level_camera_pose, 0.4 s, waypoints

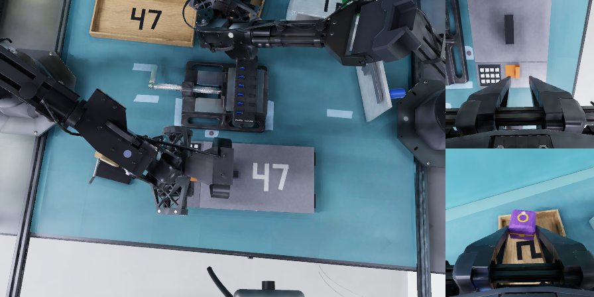R 32 739 525, 28 52 81, 93 5 -36, 38. L -58 683 81, 26 96 -2, -5 0 -100, 25. Camera 790, 1 98 20, 100 -1 0
R508685381528552581593505464038 L485671270526596498495500400025

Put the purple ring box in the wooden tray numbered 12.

R510690381530551580593501464027 L485671270526596498495500400024
